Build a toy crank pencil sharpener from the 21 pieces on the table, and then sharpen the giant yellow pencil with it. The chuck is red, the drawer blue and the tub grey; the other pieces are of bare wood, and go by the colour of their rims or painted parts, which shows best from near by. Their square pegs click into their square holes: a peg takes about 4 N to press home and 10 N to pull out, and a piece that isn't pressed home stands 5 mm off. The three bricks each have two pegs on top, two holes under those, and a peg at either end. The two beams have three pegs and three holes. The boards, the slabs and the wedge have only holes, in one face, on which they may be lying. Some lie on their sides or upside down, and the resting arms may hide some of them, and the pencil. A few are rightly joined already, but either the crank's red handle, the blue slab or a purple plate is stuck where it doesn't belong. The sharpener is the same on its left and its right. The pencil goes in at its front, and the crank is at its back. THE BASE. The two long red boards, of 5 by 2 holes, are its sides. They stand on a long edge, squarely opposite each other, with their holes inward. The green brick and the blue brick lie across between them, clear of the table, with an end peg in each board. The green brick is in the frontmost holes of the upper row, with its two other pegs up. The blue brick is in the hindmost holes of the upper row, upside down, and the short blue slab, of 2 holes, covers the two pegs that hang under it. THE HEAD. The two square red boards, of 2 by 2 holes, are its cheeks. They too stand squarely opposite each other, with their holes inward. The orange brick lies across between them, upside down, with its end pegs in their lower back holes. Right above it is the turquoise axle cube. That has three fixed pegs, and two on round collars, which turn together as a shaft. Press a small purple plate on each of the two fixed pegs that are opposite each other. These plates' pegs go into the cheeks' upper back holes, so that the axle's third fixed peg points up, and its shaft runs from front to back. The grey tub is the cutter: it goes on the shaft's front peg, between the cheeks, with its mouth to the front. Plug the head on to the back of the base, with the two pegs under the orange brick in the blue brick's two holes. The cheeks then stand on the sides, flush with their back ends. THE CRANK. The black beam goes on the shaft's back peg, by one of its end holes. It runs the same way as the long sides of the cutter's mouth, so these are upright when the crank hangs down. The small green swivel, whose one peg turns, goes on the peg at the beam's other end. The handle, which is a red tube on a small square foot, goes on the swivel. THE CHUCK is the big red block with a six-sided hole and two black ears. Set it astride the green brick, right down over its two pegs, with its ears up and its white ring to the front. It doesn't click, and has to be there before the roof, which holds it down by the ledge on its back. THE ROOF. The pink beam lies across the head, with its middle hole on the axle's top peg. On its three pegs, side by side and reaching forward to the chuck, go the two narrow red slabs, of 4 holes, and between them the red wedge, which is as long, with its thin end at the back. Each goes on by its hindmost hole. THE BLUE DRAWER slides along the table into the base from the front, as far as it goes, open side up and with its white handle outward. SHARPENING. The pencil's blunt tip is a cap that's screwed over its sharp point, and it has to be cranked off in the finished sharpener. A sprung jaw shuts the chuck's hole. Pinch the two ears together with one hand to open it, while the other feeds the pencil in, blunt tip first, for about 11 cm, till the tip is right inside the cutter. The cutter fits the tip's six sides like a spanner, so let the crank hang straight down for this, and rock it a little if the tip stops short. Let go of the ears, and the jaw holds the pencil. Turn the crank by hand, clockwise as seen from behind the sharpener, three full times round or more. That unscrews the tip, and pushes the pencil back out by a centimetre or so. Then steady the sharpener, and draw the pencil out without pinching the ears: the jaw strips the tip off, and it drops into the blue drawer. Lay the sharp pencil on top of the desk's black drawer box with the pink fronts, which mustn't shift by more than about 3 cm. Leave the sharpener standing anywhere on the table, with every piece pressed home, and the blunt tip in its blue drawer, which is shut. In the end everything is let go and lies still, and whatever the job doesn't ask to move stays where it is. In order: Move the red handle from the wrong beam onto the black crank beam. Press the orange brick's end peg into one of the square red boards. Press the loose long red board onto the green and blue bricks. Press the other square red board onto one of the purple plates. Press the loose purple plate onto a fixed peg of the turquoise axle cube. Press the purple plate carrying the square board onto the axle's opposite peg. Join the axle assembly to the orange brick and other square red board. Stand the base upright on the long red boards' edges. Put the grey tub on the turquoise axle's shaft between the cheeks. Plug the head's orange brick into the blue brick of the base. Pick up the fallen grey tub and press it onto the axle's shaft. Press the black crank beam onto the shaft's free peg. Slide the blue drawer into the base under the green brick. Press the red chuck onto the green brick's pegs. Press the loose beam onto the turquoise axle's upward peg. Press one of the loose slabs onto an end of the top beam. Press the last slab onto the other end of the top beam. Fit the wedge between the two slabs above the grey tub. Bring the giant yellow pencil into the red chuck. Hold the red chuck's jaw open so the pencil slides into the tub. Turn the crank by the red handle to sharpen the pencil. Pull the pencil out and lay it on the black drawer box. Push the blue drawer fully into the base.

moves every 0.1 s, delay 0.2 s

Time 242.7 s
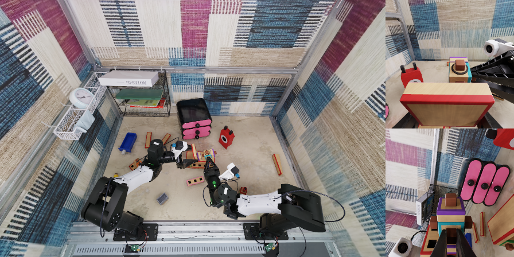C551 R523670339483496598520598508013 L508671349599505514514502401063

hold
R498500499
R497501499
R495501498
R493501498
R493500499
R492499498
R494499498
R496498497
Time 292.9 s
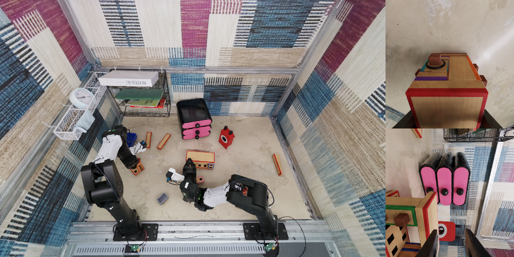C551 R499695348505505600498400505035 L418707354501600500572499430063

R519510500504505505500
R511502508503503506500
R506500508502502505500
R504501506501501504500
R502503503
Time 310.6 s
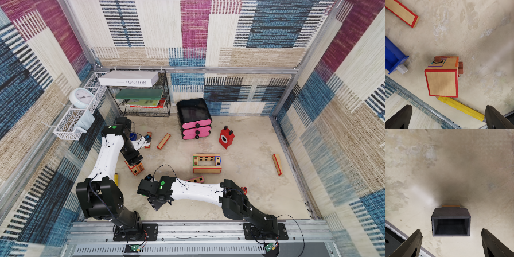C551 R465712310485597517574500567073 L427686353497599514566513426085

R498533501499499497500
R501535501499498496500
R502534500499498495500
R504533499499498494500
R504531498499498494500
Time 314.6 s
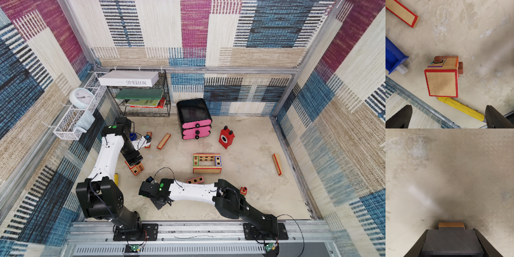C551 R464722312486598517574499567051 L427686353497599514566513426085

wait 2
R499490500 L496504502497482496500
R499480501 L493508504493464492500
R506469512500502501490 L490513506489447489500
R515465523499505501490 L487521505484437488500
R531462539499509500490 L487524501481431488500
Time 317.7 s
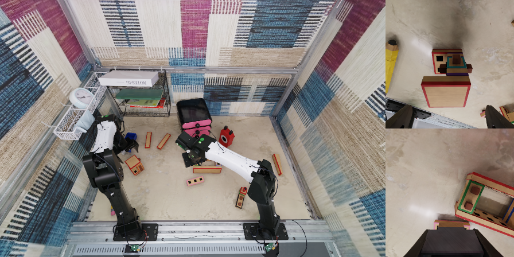C551 R502691349489597523594503534051 L417698356517598485569499572085

R501494497 L499508494495500499500
R501494497 L499508494495500499500
R501494496 L499508494495500499500
R501494497 L499508494495500499500
R501494497 L499508494495500499500
R501493497 L499508494495500500500
R501493497 L499508494495500500500
R501493497 L499507494496500500500
R501493497 L499506494496500500500
R500493497 L499505494496500500500
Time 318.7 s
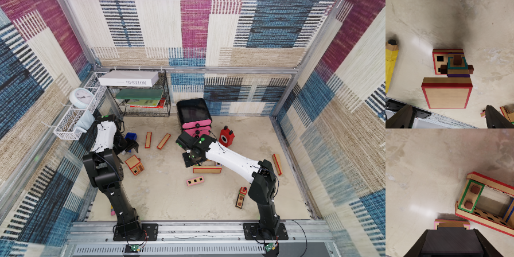C551 R503691349488597523594503534051 L417698355517597484569499572085

R501494497 L499505494496500500500
R500496498 L499505494496500500500
L499505495496500500500
L499505495496500500500
L498505496497500500500
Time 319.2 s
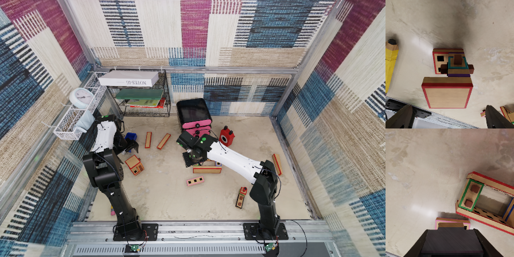C551 R503689348487596523594505534051 L417698355517597484569500572085

L498504496
L498503496
L498503496
L499503497
L499503497
L499503497
L499503496
L499503496
L499503497
L499503497
L499503497
L503510494497501500500
L506516491496502499500
L507521492497502499500
L506521496
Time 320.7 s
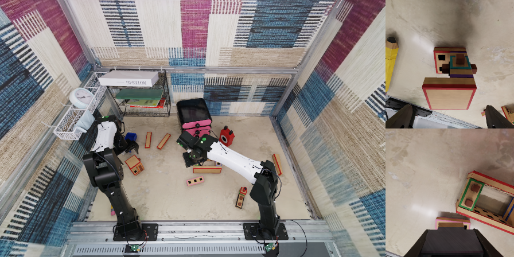C551 R503689348487596523594505534051 L417700353518596481569502572085

L504519500
L504516502504501501500
L503511505505501502500
L503507505505501502500
L502501506505501502500
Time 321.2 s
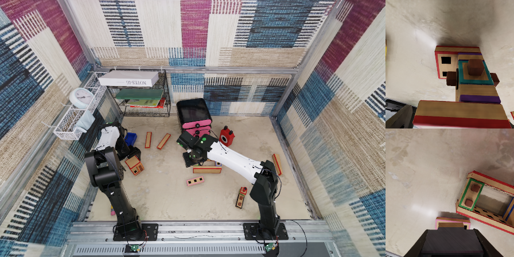C551 R503689348487596523594505534051 L419709349520595475569504572085

L502498505504501502500
L501496504504501501500
L501496503504501501500
L502495503503501501500
L502495503503501501500
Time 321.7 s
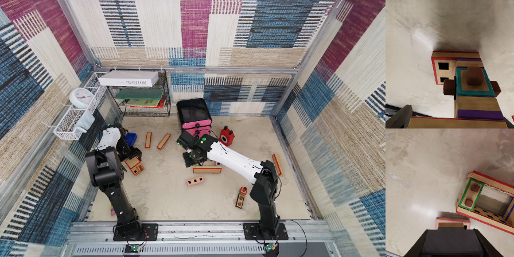C551 R503689348487596523594505534051 L419711350519595476569504572085

L502495502503501501500
L502495502503501501500
L502495502503501501500
L502495502503501501500
L502495502503501501500
L501495502503501501500
L501496502
L500497501
hold
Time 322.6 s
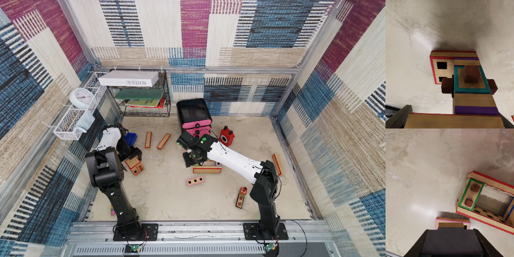C551 R503689348487596523594505534051 L419710350519596478570503572085

hold
L500500500501500500460
L500500500501500500460
L500499500500500500460
L499499500500500501460
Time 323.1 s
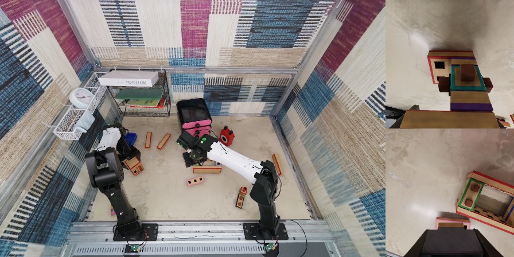C551 R503689348487596523594505534051 L420710351519596479570502572065

L499499500500500501460
L499499500500500501460
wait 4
R504489499502485500490 L499489501
R508478497504470500490 L499479501
R513463495509451500490 L499467506507499498490
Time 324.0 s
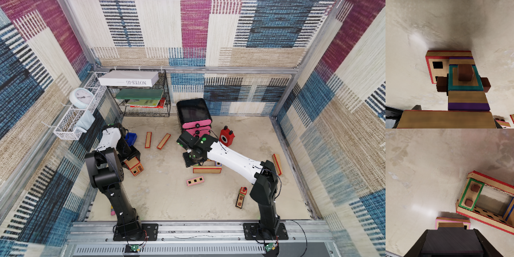C551 R503689348486597522593505535051 L420710351519596479570502572063

R516452494513439501490 L498459508514498496490
R517451490518432500490 L497450512525497493490
R517455486521429499490 L495442517535497490490
R514467484521435498490 L493437522543499490490
R510476485519442498490 L495436525548503491490
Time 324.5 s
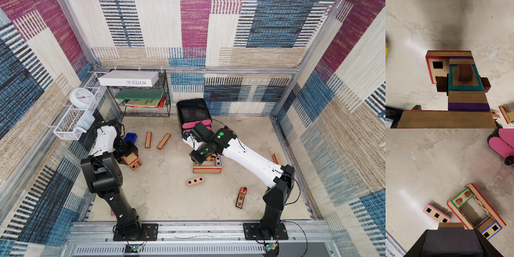C551 R508673347472593525560497580052 L419698354521598495567489573063

R504492489514457498490 L507438527551515498490
R500504493509470499490 L517438530554526505490
R497508495505482500490 L536451532551540516490
R495504499503489501490 L548463533547549525490
R493497501502494503490 L562483533541556533490
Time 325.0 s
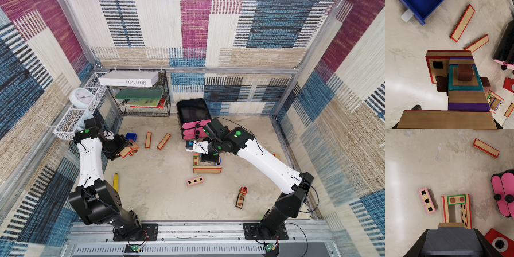C551 R512666343461589522508479597052 L420676357528586543571451551063

R494495501502496503490 L566495531537557537490
R494495501501497503490 L566502527536556540490
R495495501500498503490 L564503525537554542490
R495496501500498503490 L564502526542553540490
R495495501500498503490 L564500528546553536490
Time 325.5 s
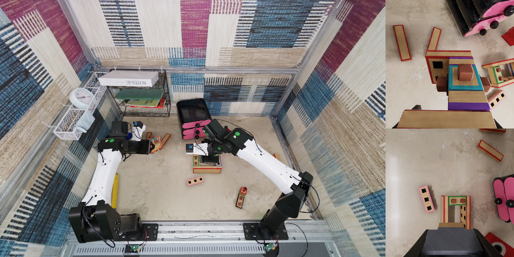C551 R512667343461589522502477597051 L449676361537578551592474472063

R495495501500498503490 L564497530552553530490
R495495501500499503490 L566494532555553525490
R495495501500499503490 L565489532560553519490
R495496501500499503490 L566484532564553514490
R495496501500499503490 L561483527566551509490
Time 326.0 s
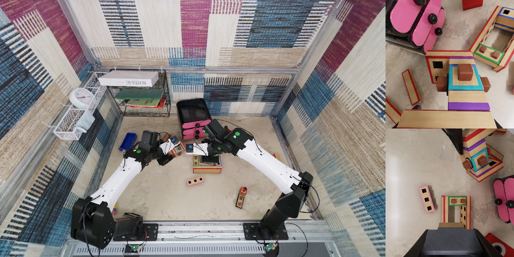C551 R512667343461589521501477597051 L475684361546572552556521420063

R495496501500499503490 L558480520568551505490
R495496501500499503490 L552473506571550503490
R496496501500499503490 L548467495575549501490
R496496501 L541462484573545500490
R497497501 L534461478570540498490
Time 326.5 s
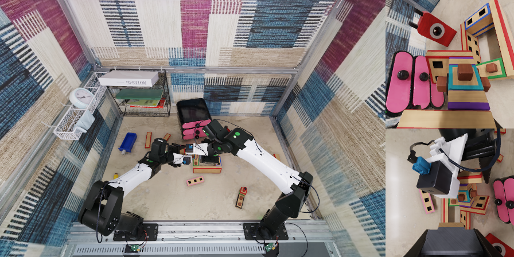C551 R512667343460589521501477597051 L497691363574545550497577436063

R498497501 L526460478560532497490
R498497501 L520462478551525497490
R498497501 L515462482539518497490
R498497501 L511464486529513497490
R498497501 L508466490521509496490
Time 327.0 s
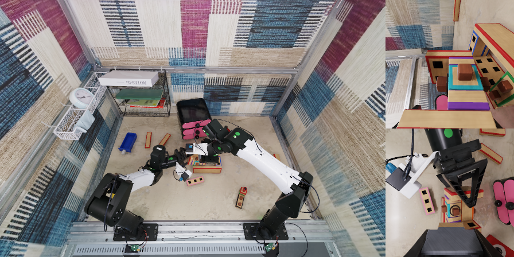C551 R511667343459589521501478597051 L506685353592518535482598495063

R498497501 L506466492516506496490
R499497501 L505471495513505496490
R499498501 L504477497511504497490
L503482499509503497490
L503484500508503497490
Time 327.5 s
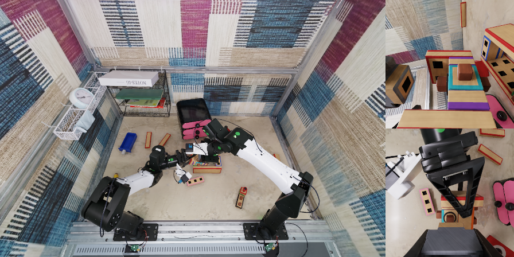C551 R511667343458589521501478597051 L508679350594512531484598511063

L503484500508503497490
L503484500508503497490
L503484500508503497490
L503484500508503497490
L503483500508503497490
L502484501508503497490
L502485501508502498490
L502486502507501498490
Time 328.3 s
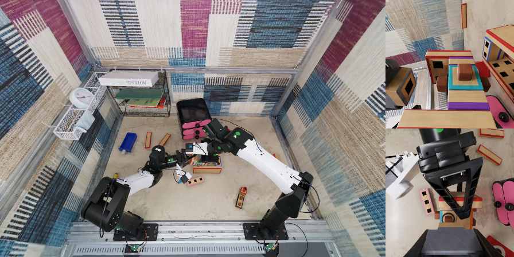C551 R511666343458588521501477597051 L508679349595512529484598512063

L501486503507501498490
L501486503506501498490
L501486503506500498490
L501487503506500498490
L501487503506500498490
L501487503506500498490
L501487503506500498490
L501487503505500498490
L501487503505500498490
L501488503505500498490
L501490503505500498490
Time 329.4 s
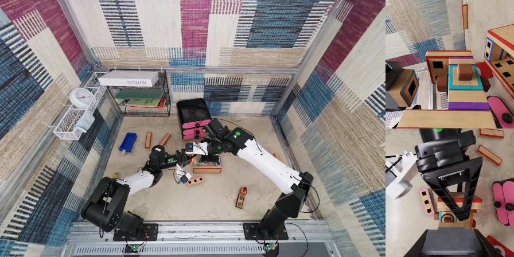C551 R511666343458588521501477597051 L508678349595511529485598514063

L501490502504500498490
L501491502504500498490
L501492502504500498490
L501492502503500498490
L501493502503500499490
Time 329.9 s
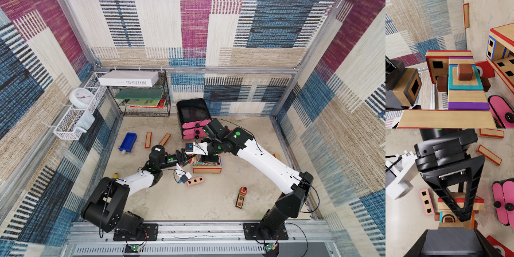C551 R511666343458588521501477597051 L508677349595510529485598515063

L500494502
L500494502
L500494502
L500494502
L500494502
L500494502
L500495501
L500497501
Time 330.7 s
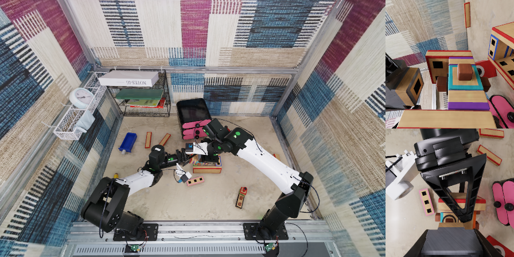C551 R511666343458588521501477597051 L508676349595509529486598517063

L500497501
L500497501
L500497501
L500497501
L500493500502499500490
L500490499502498502490
L499487498502497503490
L500484498502497503490
L500490499501497503490
L499504501497497503490
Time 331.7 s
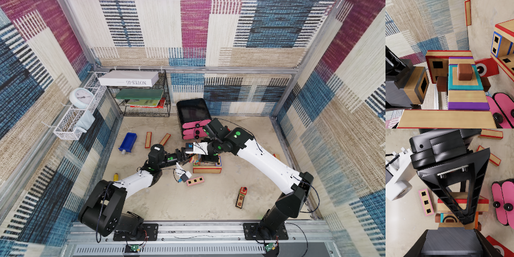C551 R511666343458588521501477597052 L508672348595509530485597520063

R501502500 L499512502495497503490
R501502500 L499511502496498503490
R501502500 L500510502496498502490
R501502500 L500509501496498502490
R501502500 L500509501496498502490
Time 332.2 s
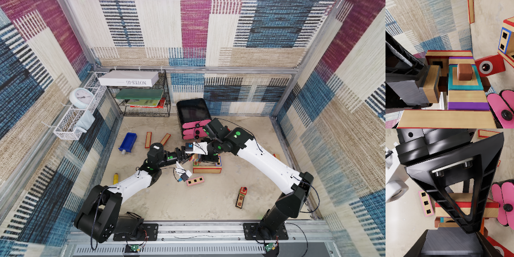C551 R511666343457588521501477597052 L508669348595509531484596522063

R501502500 L500509501496498502490
R501502500 L500508501496498502490
R501502500 L500508501497498502490
R501502500 L500508501497498502490
R501502500 L500507501497498502490
R501502500 L500507501497498502490
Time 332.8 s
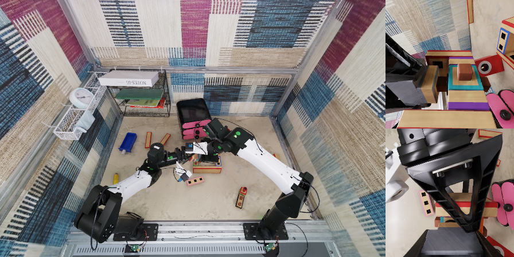C551 R511666343457588521501477597052 L508670348595509531483596521063

L500507501497498501490
L499506502497498501490
L499506502497498501490
L499506502497498501490
L499506502497498501490
L499506502497498501490
L499506501497499501490
L500506501
L500505500
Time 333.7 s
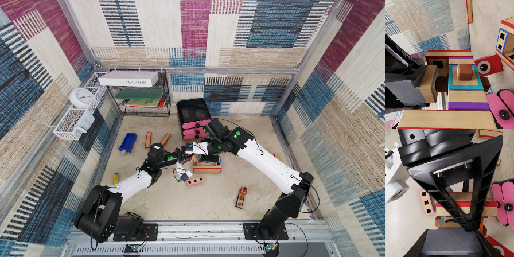C551 R511666343458588521501477597052 L508670348594510532483596521063

L500504500
L500504501
L500504501
L500504501
L500504501
L500504501
L500503500
L500503501
L500503501
L500502501
L500502501
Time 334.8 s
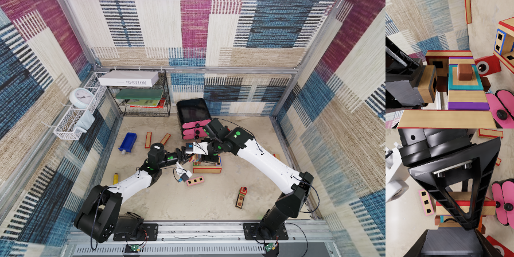C551 R511666343458588521501477597052 L508671348594511532482596520063

L500502501
L500502501
L500502501
L500502501
L500502501
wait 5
L500498500
L500497500
L501495499
L501493498
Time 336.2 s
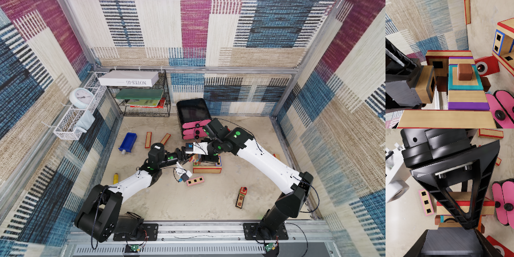C551 R511666343458588521501477597052 L508671349594512532482597518063

L501491497
L502489496
L501490496
L500492496
L500493497
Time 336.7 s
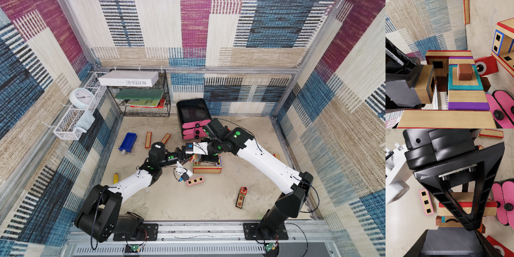C551 R511666343458588521501477597052 L509671349594513532481597516063

L500493497
L500493497
L500493497
L500493497
L500493497
L500493497
L500494497
L500496498
L501496498
L501496498
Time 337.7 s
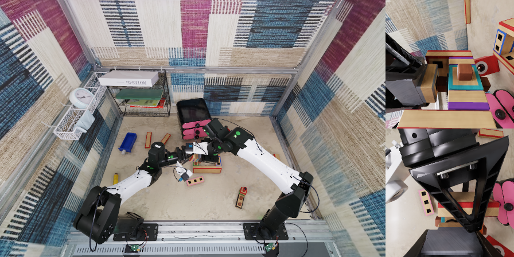C551 R511666343458588521501477597052 L508670349594513532481597517063

L501496498
L501496498
L501496498
L501496498
L501496498
L501496498
L500498499
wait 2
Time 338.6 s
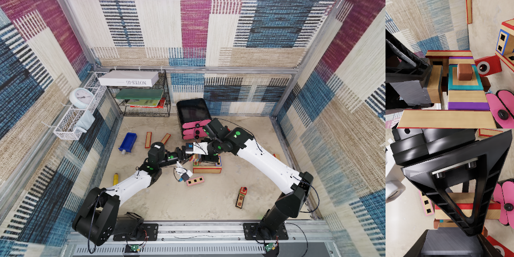C551 R511666343458588521501477597052 L509669348594512532482597518063

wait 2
L502487496504502498490
L504473491508504495490
L504473491508504495490
L504475492507504496490
L504478493507504496490
L504478493507504496490
L504478493507504496490
L504478493507504496490
L504478493507504496490
L504478493507504496490
L504478493506504496490
L504479494506504496490
L504480494506504496490
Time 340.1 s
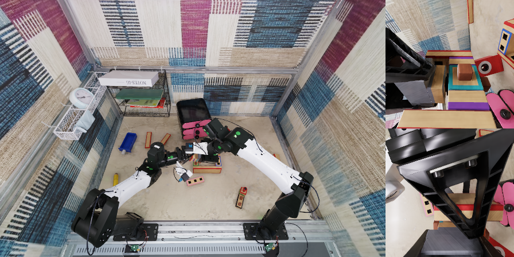C551 R511666343457588521501477597052 L509668347594511532482597519063

R500502501 L504481495506504496490
R500502501 L504481495506504496490
R500502501 L504481495506504496490
R500502500 L504481495506504496490
L504481495506504496490
L504481495506504496490
R500502501 L504481495506504496490
R500502501 L504482495506504497490
R500503501 L503482495505504497490
R500504501 L503484495505504497490
R499505500 L503486495505504497490
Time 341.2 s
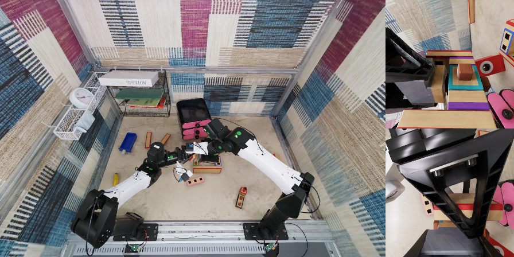C551 R511665343457588521501477597052 L509667347594510532483596520063

R499506501 L503487495504503497490
R499506501 L503487495504503497490
R499506501 L503487495504503497490
R499507501 L502487496504503497490
R499507501 L502487496504503497490
R499507501 L502487496504503498490
R499507501 L502488496504503498490
R499507501 L502488496504503498490
R499508501 L502488496504503498490
R499507501 L502488496504503498490
R499508501 L502488496504503498490
R499508501 L502489496504503498490
R498509501 L502490496504503498490
R498510502 L502491497503503498490
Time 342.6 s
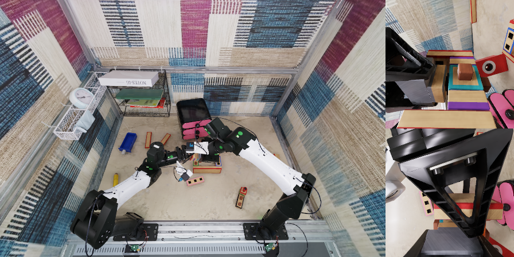C551 R511663342456587522501476597052 L509665347594509532484596521063

R498510502 L502492497503502498490
R498511502 L502492497503502498490
R498511502 L502492497503502498490
R498511502 L502492497503502498490
R498511502 L502492497503502498490
R498511502 L502492497503502498490
R498511502 L502492497503502498490
R498511502 L502492497503502498490
R498511502 L501492498503502498490
R498511502 L501493498503502498490
R497511503 L501493498503502498490
R497511503 L501493499503501498490
R497511504 L501493499504501498490
